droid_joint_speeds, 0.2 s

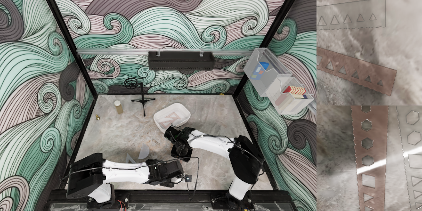R joints 50 103 70 -57 -1 72, 199 -63 56, -1 0 -100, -37 -93 0, 48. L joints -76 86 46 -22 -10 27, 112 -18 58, 28 -40 -87, -93 11 -35, 0. Camera -121 54 884, 65 1 -76, 1 -100 0

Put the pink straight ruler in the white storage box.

[0.01, 0.01, -0.03, 0.05, 0.00, -0.01, 0.48, 0.00, 0.00, 0.00, 0.00, 0.00, 0.00, 1.00]
